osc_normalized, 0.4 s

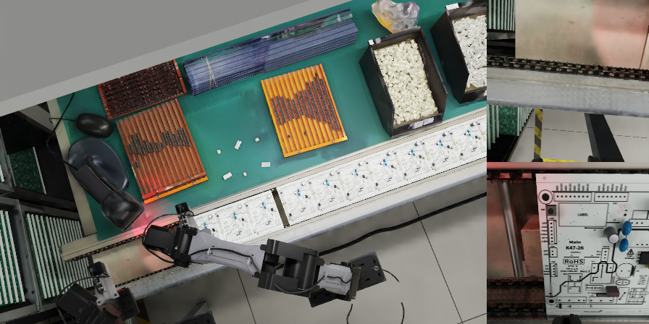R 204 107 31, -1 -1 -100, 0 -100 1, 5. L 142 320 104, 16 2 -99, 9 -100 0, 30. Camera 149 -5 1337, 18 -6 -98, -33 -94 0

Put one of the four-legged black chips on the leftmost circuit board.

[0.006, 0.005, -0.052, 0.000, 0.000, 0.000, 1.00, 0.000, 0.000, 0.000, 0.000, 0.000, 0.000, 0.35]
